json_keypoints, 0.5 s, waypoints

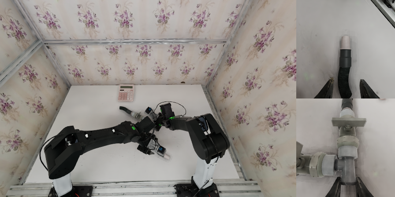R 380 -88 26, 36 60 -71, 85 -53 -2, 25. L 194 -104 64, -10 -53 -84, -84 50 -21, 43. Camera -57 -60 791, 64 -2 -77, -2 -100 1
{"right": {"points": [336.7, -159.9, 111.4, 361.4, -75.8, 26.4, 399.1, -99.6, 25.5]}, "left": {"points": [206.8, -40.8, 164.5, 167.8, -88.5, 56.8, 220.8, -120.4, 70.4]}}

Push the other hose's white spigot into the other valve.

{"right": {"points": [336.5, -160.0, 111.1, 371.8, -82.4, 26.1, 388.7, -93.1, 25.6]}, "left": {"points": [205.3, -69.6, 119.9, 163.5, -116.9, 12.9, 216.5, -151.0, 26.7]}}
